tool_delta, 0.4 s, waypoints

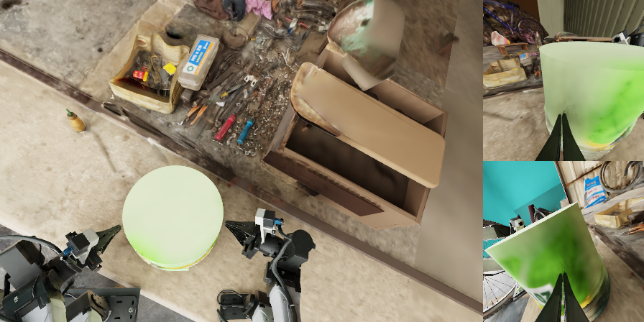R 134 729 79, -90 4 42, 40 41 82, 0. L -150 728 61, 73 16 66, 67 -2 -74, 0. Camera 908, 21 92 33, 98 -22 0

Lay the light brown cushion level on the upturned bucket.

R508500492500500496500 L517489491503501506500
